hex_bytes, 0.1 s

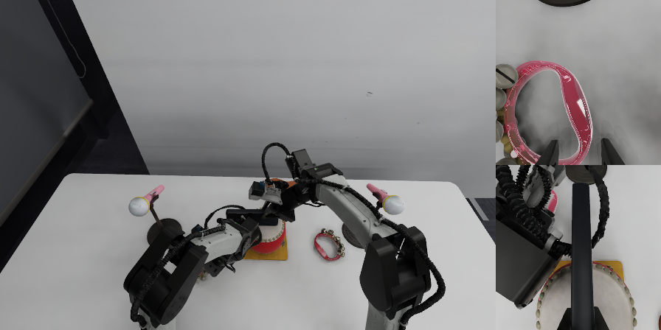R 47 666 409, -67 75 1, 2 0 100, 15. L -131 816 326, -52 83 18, 58 19 79, 35. Camera 840, 0 74 67, 100 0 0

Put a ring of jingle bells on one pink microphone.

800800800800800800FFF8018017FB800800800A22
